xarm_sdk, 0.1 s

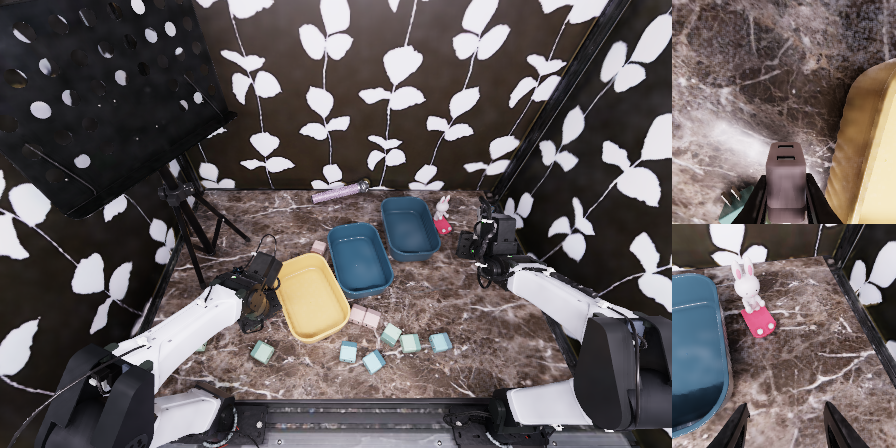R 415 -329 144, 75 -20 -63, -22 -97 5, 55. L 234 245 65, 24 9 -97, 55 -83 6, 28. Camera -59 59 789, 64 -1 -77, 0 -100 1
right.set_servo_cartesian([415.3, -329.4, 143.8, 175.2, -51.0, -8.9])
right.set_gripper_position(495)
left.set_servo_cartesian([233.5, 244.8, 64.7, 176.2, -14.3, 34.7])
left.set_gripper_position(252)

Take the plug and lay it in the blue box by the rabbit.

right.set_servo_cartesian([412.2, -303.8, 158.0, 188.5, -49.1, -15.2])
right.set_gripper_position(490)
left.set_servo_cartesian([213.3, 244.0, 99.1, 168.7, -12.2, 32.3])
left.set_gripper_position(0)
